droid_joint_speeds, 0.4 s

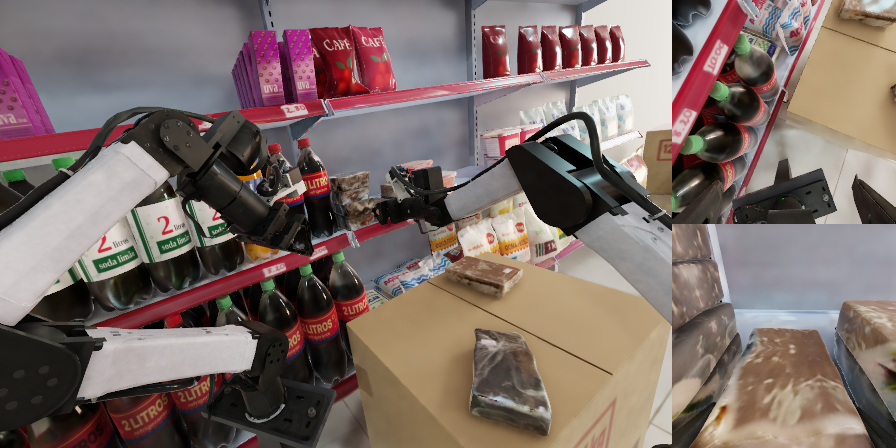R joints 40 139 109 22 -8 -1, 519 172 601, 65 75 -12, 75 -66 0, 90. L joints -16 36 66 -86 1 2, 121 263 659, 55 -18 -82, -31 -95 0, 91. Camera -252 -8 827, 87 40 -30, 36 -92 -18

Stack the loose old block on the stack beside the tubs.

[0.00, -0.01, -0.01, 0.00, 0.00, 0.00, 0.01, 0.00, 0.00, 0.00, 0.00, 0.00, 0.00, 0.00]
